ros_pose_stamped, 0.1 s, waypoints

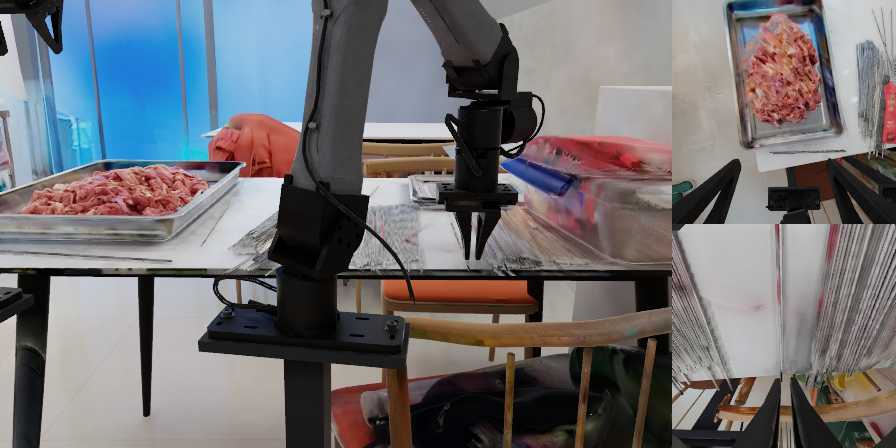R 238 -410 26, 0 -1 -100, 8 -100 1, 12. L 278 268 305, 47 -2 -88, -2 -100 1, 92. Camera -524 -353 262, 95 17 -26, 18 -98 0
right_pose: {position: {x: 0.2383, y: -0.4097, z: 0.0257}, orientation: {x: 0.999, y: 0.038, z: 0.000, w: 0.005}}
right_gripper: {position: 0.0121}
left_pose: {position: {x: 0.2778, y: 0.2685, z: 0.3047}, orientation: {x: 0.970, y: -0.010, z: 0.244, w: 0.009}}
left_gripper: {position: 0.0920}

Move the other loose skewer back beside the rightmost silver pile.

right_pose: {position: {x: 0.2348, y: -0.4062, z: 0.0116}, orientation: {x: 0.999, y: 0.042, z: -0.008, w: -0.003}}
right_gripper: {position: 0.0113}
left_pose: {position: {x: 0.2777, y: 0.2684, z: 0.3048}, orientation: {x: 0.970, y: -0.011, z: 0.244, w: 0.009}}
